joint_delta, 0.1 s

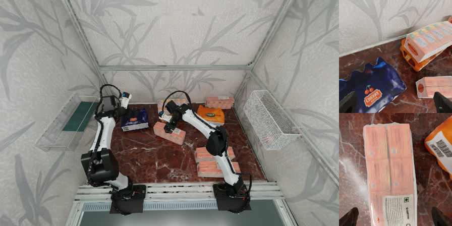R joints 41 133 130 -67 -7 -19, 386 56 135, 16 31 -94, 88 -48 -1, 92. L joints 11 90 82 -32 34 19, 443 298 277, 73 -42 -54, -44 -89 10, 93. Camera -116 57 901, 64 0 -77, -1 -100 -1

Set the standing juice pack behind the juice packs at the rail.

R498493483509495485499 L500504502495501501500
